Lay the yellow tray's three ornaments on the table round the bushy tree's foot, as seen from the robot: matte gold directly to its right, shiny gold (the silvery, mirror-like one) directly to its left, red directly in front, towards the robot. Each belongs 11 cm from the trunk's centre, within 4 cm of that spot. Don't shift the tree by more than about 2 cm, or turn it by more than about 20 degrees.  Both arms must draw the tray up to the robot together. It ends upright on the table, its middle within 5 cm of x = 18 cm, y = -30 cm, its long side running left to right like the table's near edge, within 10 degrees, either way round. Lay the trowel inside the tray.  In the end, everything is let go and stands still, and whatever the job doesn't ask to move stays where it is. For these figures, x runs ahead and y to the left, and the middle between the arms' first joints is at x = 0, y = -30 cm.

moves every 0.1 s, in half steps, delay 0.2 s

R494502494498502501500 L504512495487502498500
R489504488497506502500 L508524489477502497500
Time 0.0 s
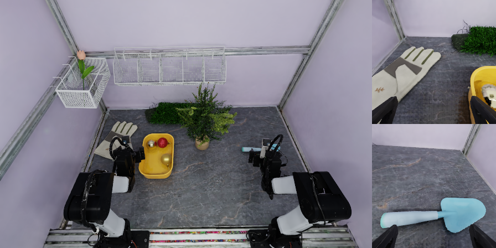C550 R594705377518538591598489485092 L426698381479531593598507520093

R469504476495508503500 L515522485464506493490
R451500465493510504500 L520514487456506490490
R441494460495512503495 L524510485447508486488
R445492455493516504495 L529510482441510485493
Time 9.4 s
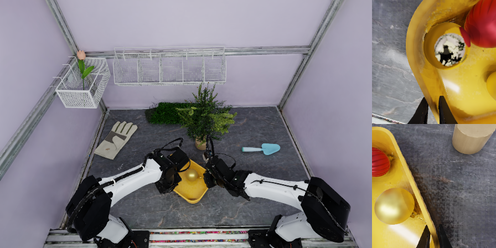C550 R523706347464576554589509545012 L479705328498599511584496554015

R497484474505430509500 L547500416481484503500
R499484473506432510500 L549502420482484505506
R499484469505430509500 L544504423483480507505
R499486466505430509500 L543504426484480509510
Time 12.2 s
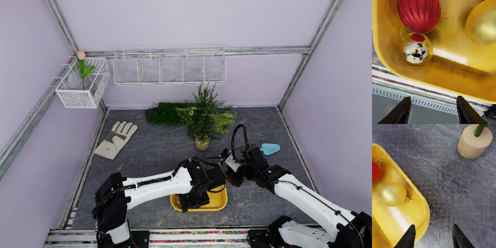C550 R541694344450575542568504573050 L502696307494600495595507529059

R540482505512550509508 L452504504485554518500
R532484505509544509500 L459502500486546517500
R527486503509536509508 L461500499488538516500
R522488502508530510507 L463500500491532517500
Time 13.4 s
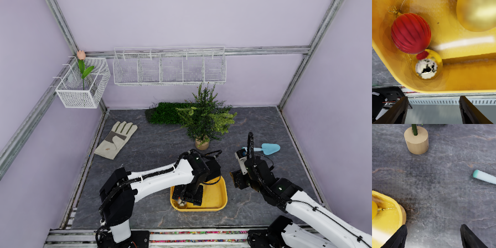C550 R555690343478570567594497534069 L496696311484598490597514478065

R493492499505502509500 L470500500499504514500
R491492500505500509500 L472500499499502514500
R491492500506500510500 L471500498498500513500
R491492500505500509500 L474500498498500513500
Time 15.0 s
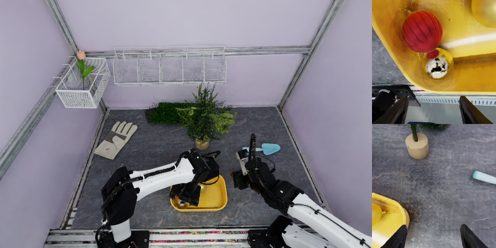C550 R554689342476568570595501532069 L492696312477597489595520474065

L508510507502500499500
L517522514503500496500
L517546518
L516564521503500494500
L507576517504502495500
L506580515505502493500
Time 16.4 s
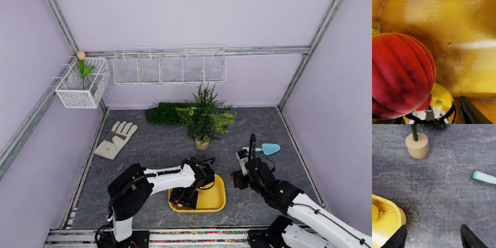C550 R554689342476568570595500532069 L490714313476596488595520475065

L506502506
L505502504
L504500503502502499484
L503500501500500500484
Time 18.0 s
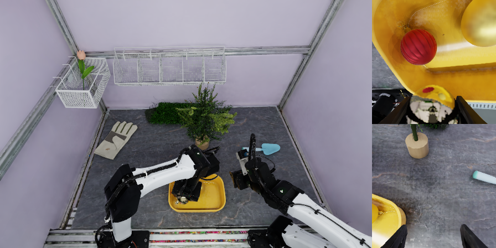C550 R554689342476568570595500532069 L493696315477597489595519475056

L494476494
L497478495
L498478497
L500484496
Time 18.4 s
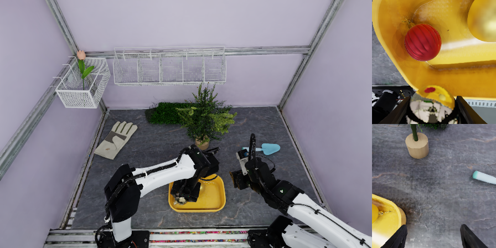C550 R554689342476568570595500532069 L491695315475596488594521474056

L501492497
hold
hold
hold
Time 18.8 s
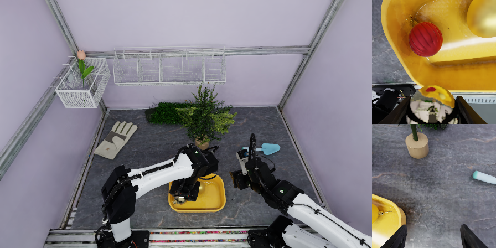C550 R554689342476568570595500532069 L491693314477597489595520475056

hold
R491500500501504502500 L500502512508500493505
R482500501504506503500 L495502524514502488500
R459504500504506503500 L483498539527502478500
R436504499505506504500 L469496556537500472500
R421504498506508506500 L463494566544500469500
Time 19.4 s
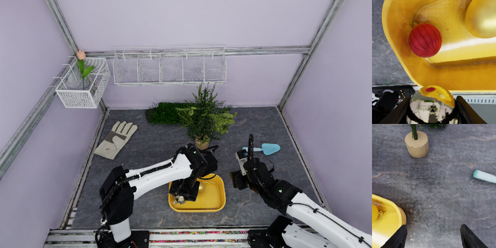C550 R553690342477568569595500532069 L490692315480598491595518475056

R418500500507510508500 L466492574548500467500
R416498501509512509500 L469494577548500467500
R417498503509512509500 L473494579548502467500
R416500501507510508500 L476492580550502466500
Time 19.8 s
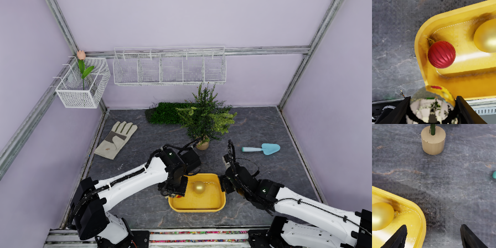C550 R540694340476570567594499535069 L482690321495599509598507479056

R417502498507510508500 L476490580551502465500
R418502497507510508500 L487492587550502466500
R419506495506508506500 L500494594550502466500
R438504496506508506500 L522504602546504468500
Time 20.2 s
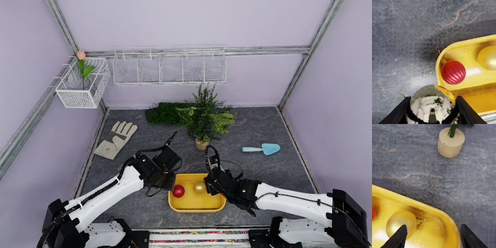C550 R525695339476570568594499534069 L474690329510595528598495483056

R455502497506506503500 L538510605543506469500
R479498500506506503500 L549510608543506469500
R491498500505506502500 L551510613544504469500
R498498501505504502500 L549512612542504468500
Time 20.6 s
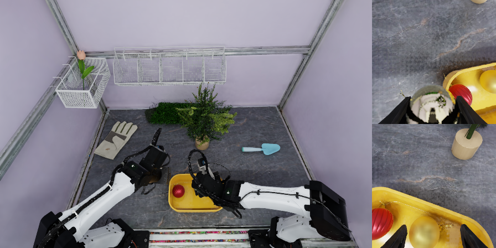C550 R515697338476569568594500534069 L472693340519588544598487483056

L547508613543504467500
L548502615545504466500
L549498612548504467500
L548496611548504467500
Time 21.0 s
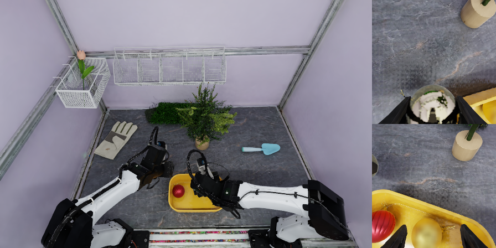C550 R514696338476568569595500533069 L475699353527579555596479482056

R502504499 L544492608548502467500
R503506498 L540488608550502466500
R503506498 L539486607551502467500
R503506498 L536490601547502469500
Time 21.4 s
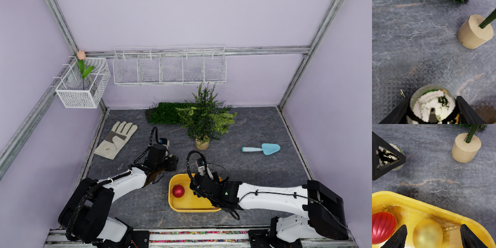C550 R514696338476567571595500532069 L479706366534568565594472480056

R503506498 L534492598545502470500
R503506498 L534490593538502474500
R503506498 L536484597534502479500
R503506498 L532488587524502485500
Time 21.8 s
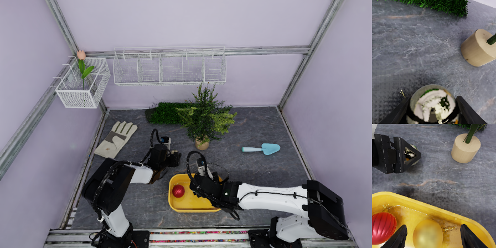C550 R514696338476567571595500532069 L483713379539557572591466477056

R503506498 L527498574517502489500
L519504551511502491500
L511508533508502493500
L505510518506502494500
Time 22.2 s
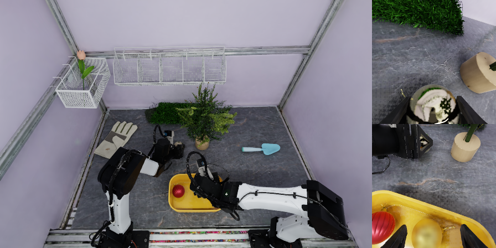C550 R514697338477567571595500532069 L488713391542548577589463474057

L503512510505502497500
L501512506
L500512504
L499510503503502498517
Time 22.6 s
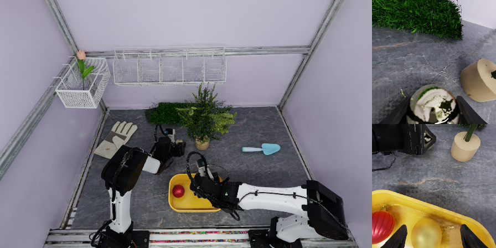C550 R515697338477567571595499532069 L489713394543546578589463473057

L499510503503502498517
L499506503503500498511
hold
L496496489
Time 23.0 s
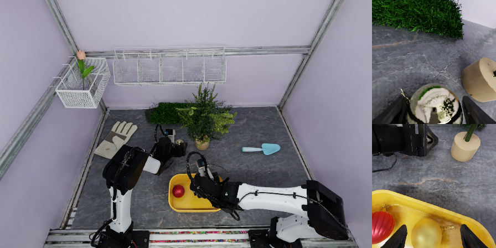C550 R514697338477567571595499532069 L489714394543546578589462473072

L491492475
L482484451
L475478429
L470468421496500500500
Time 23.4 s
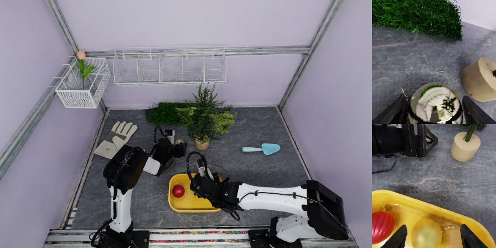C550 R514697338477567571595499532069 L489714394544544579588462472072

L471460431
L480460456
L480456468
L481460474
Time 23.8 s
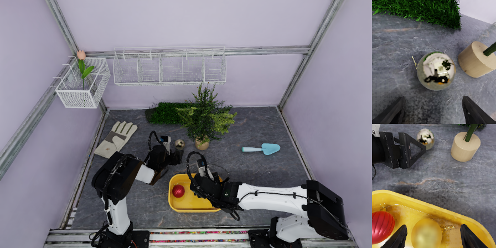C550 R514697338477567571595499532069 L483712381543547577589463473072

L480460472
L485460476
L488464482
L489470483
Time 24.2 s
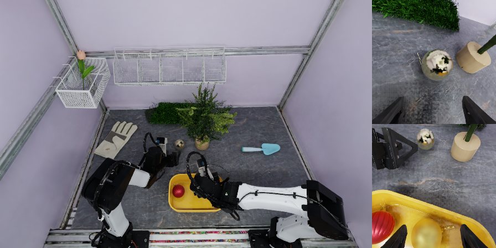C550 R514697338477567571595499532069 L480709378543547577589462474072

L490470485
L492470486
L492468486
L493470488506502499500
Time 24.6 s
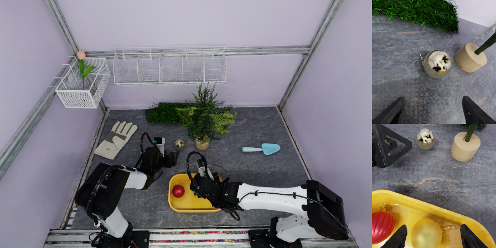C550 R514697338477567571595499532069 L478706376543547577589462474072

L496476489
L498480492
L502480495
L501478497506502499500
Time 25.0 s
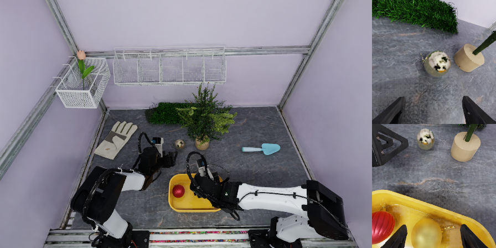C550 R514697338477567571595499532069 L477705375543546577589461474072

L501478497506502499500
L501478497506502499500
L501480497
L501488497
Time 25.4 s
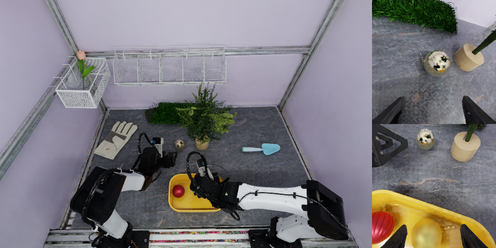C550 R514697338477567571595499532069 L477704374543546578588462473072

hold
hold
hold
hold
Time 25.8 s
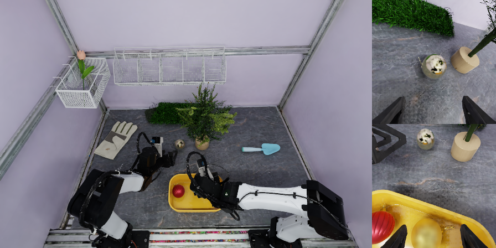C550 R514697338477567571595500532069 L477702374544544578588462472072

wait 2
R492506490493502499500
R486512478487502498500
R480532477487500498500
R476544481489500501500
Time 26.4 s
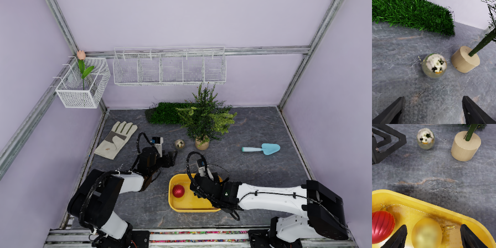C550 R514697337477568570595500531069 L477702374544544578588462472072

R483560491495500503500
R488572495
R495568496498502501500
R492552498
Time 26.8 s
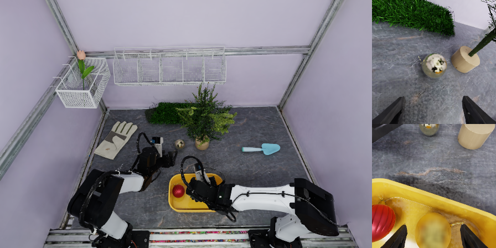C550 R513705335478572566595499532069 L477702374544544578588462472072

R488522500
R490506499501500506500
R492500498
R495500498
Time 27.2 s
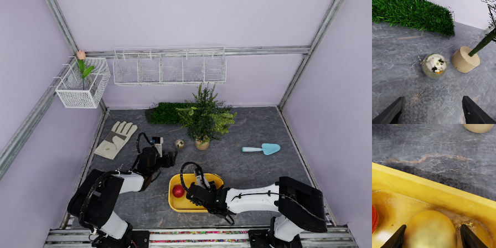C550 R513714334480573566595498531069 L477702374544544578588462472072

R496502497
R498502497
R498502497499500498479
R499502498499500498479
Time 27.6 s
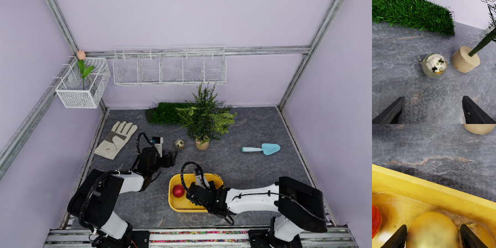C550 R513714334478572566595500531069 L477702374544544578588462472072

R501502497498500497489
R503502498498500497492
R507482496497500495492
R511462496498500492492
